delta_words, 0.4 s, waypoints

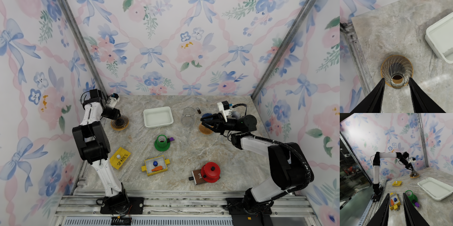R 166 595 428, -99 -10 5, 1 35 94, 28. L -334 762 599, 18 87 47, 94 0 -35, 48. Camera 879, 1 78 63, 100 -1 0

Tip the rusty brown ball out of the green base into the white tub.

R right 0 tipaway 0 close 1 L right 12 up 33 near 18 cw 1 tipright 1 open 6
